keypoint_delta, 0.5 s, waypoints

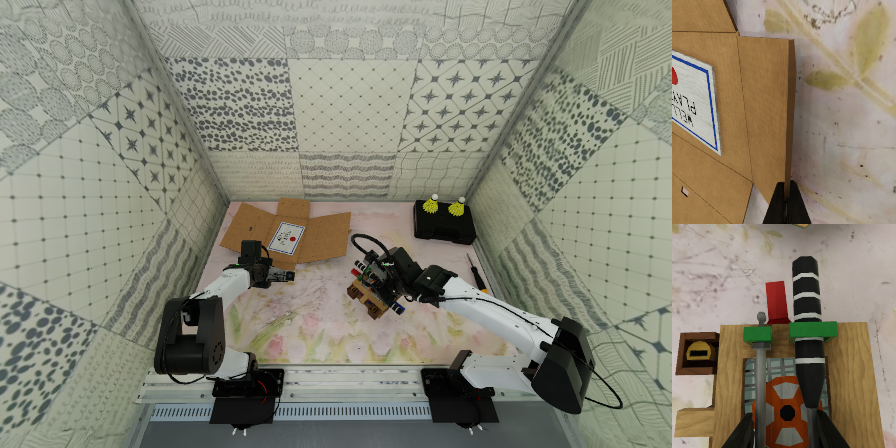R 135 718 338, -34 86 39, 75 0 66, 38. L -246 812 436, 7 86 50, -11 51 -86, 2. Camera 859, 0 77 63, 100 0 0

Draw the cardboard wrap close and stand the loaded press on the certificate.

R566445523550487575551487518 L578493457495505485493513479
